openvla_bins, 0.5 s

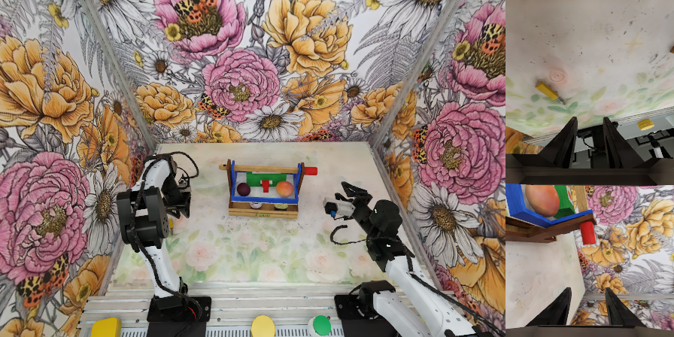R 304 74 799, -31 -61 72, 19 -79 -58, 49. L -266 179 890, 18 80 57, 98 -9 -18, 36. Camera 889, 0 -63 -78

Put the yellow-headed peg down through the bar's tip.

128 128 128 128 128 128 137 90 131 146 106 83 100 100
